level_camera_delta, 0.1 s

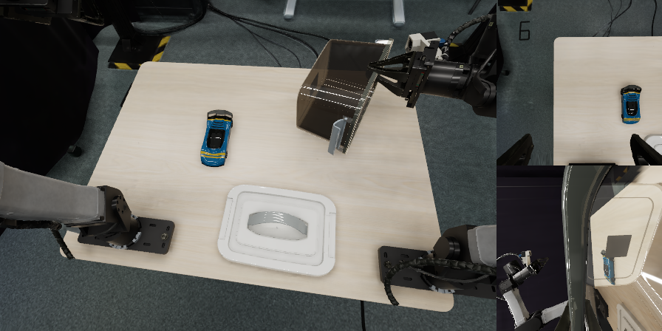R 218 369 387, -88 18 45, 15 98 -9, 11. L -305 242 402, 7 88 46, 99 -1 -14, 93. Camera 556, -6 89 45, 100 6 0

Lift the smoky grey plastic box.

R498500498499505500489
